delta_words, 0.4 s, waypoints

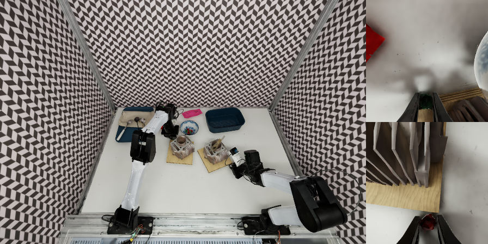R 271 882 399, -31 78 54, 86 0 50, 21. L -65 881 586, 20 98 -4, 97 -20 -13, 22. Camera 899, -1 78 63, 100 1 0

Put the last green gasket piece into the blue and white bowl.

R right 0 close 21 L left 8 up 52 away 23 tipaway 6 cw 1 tipright 1 close 15
